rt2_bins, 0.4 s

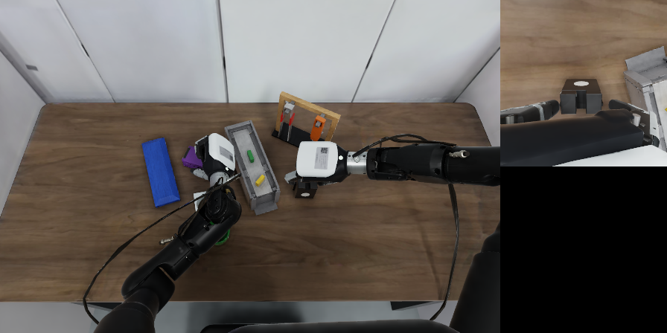R 421 -120 80, -7 1 -100, 7 100 1, 58, tips -50 117 172, -45 193 168, -39 123 101, -55 122 97, -76 121 92. L 525 156 29, 27 65 -71, 91 -40 -3, 65, tips 32 114 180, 30 197 176, 27 120 107, 46 120 106, 66 124 106. Camera 71 40 828, 47 -2 -88, -4 -100 0

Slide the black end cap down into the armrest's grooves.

0 126 127 124 128 129 128 115 128 128 128 128 128 128 128 128 128 128 128 128 128 128 128 121 132 151 119 137 111 52 128 126 128 128 129 128 128 128 128 128 128 128 128 128 128
